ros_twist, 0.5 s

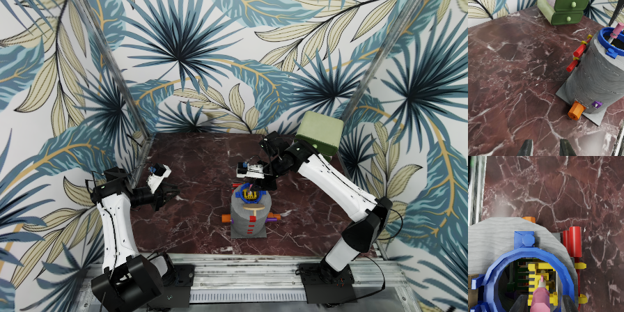R 260 -19 249, 0 51 -86, 100 0 0, 26. L 239 265 253, 45 -74 -50, -78 -60 19, 20. Camera -99 68 890, 61 -2 -79, -1 -100 2

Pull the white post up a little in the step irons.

right_twist: {linear: {x: -0.001, y: -0.021, z: 0.033}, angular: {x: 0.00, y: 0.00, z: 0.00}}
right_gripper: {position: 0.025}
left_twist: {linear: {x: 0.000, y: 0.000, z: 0.000}, angular: {x: 0.00, y: 0.00, z: 0.00}}
left_gripper: {position: 0.021}
